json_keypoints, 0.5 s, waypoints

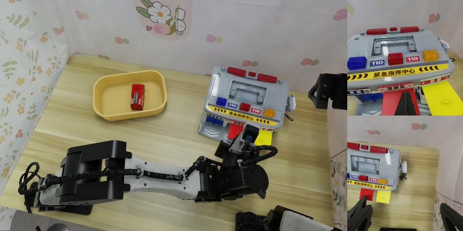R 277 -348 299, 47 3 -88, 4 -100 -2, 94. L 235 -194 132, 94 -27 -22, -28 -96 0, 0. Camera -26 -35 741, 42 6 -90, 14 -99 0
{"right": {"points": [221.0, -351.8, 405.4, 274.8, -291.2, 300.1, 278.9, -405.1, 298.4]}, "left": {"points": [122.7, -161.5, 159.4, 232.1, -203.8, 132.4, 237.7, -184.6, 132.5]}}

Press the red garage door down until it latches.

{"right": {"points": [221.0, -351.8, 405.4, 274.7, -291.2, 300.1, 278.9, -405.1, 298.4]}, "left": {"points": [133.6, -171.0, 85.0, 243.5, -211.6, 57.1, 248.9, -192.3, 57.4]}}
